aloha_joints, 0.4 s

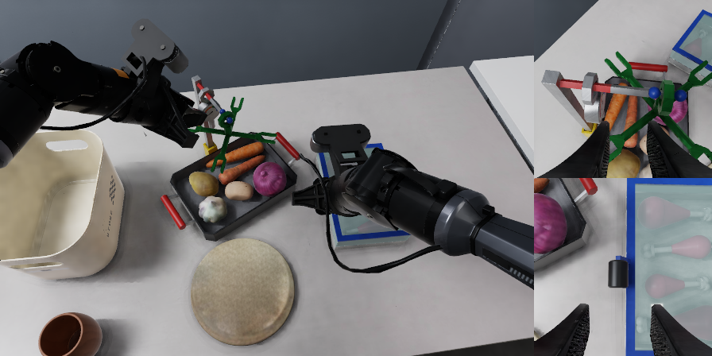R joints 34 89 -52 -23 36 45, 327 -183 135, 47 -3 -88, -5 -100 0, 42. L joints -31 112 -101 -29 50 46, 445 33 240, 42 -57 -71, -83 -56 -4, 25. Camera 60 -30 639, 53 -7 -85, -14 -99 0
[-0.538, 1.949, -1.765, -0.511, 0.872, 0.810, 0.25, 0.595, 1.554, -0.908, -0.394, 0.622, 0.791, 0.42]

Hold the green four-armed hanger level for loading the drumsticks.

[-0.554, 1.949, -1.782, -0.561, 0.924, 0.859, 0.24, 0.595, 1.554, -0.908, -0.394, 0.622, 0.791, 0.44]
